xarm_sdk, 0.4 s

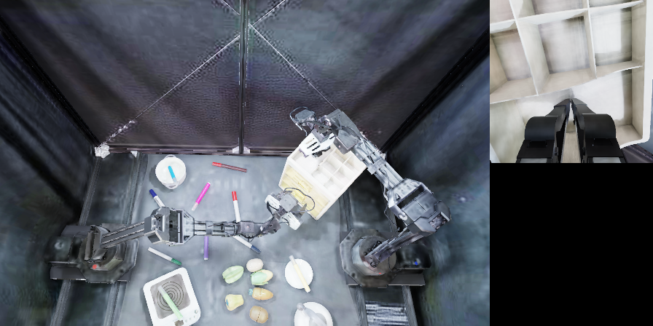R 308 -250 240, 3 1 -100, -58 82 -1, 0. L 204 -217 74, 66 -67 -34, 71 71 -2, 62. Camera -171 4 1134, 44 -2 -90, 2 -100 3
right.set_servo_cartesian([307.9, -250.4, 240.1, -179.5, 1.7, -144.7])
right.set_gripper_position(0)
left.set_servo_cartesian([204.0, -217.1, 74.1, -176.6, 70.2, 138.3])
left.set_gripper_position(850)

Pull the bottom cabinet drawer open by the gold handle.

right.set_servo_cartesian([307.1, -249.3, 234.3, -179.7, 0.6, -144.3])
left.set_servo_cartesian([204.0, -219.3, 62.8, -178.3, 69.6, 136.4])
